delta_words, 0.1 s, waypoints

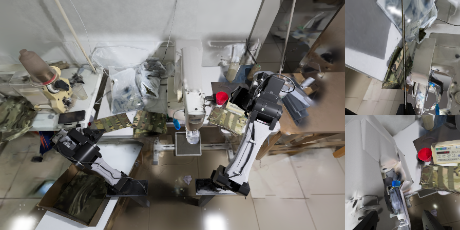R 252 580 460, -11 63 77, 85 47 -26, 56. L -409 864 459, 59 40 71, 23 -92 32, 3. Camera 985, -2 84 54, 100 3 0

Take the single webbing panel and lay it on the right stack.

R left 33 up 34 near 16 tipaway 4 cw 2 tipleft 8 close 1 L right 45 up 46 near 7 tipnear 2 tipright 3 close 3
